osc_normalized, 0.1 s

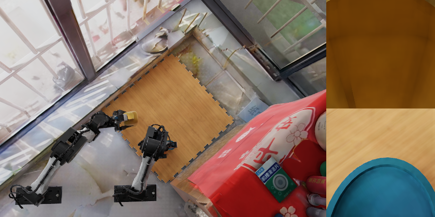R 241 -409 81, 3 -63 -77, -100 -6 1, 93. L 377 -204 209, 15 -97 -19, -99 -15 2, 61. Camera 166 -190 1747, 17 -12 -98, -1 -99 12

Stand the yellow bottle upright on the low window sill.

[0.000, 0.000, 0.000, 0.000, 0.000, 0.000, -0.99, 0.007, 0.013, 0.101, -0.001, 0.005, 0.015, 0.56]
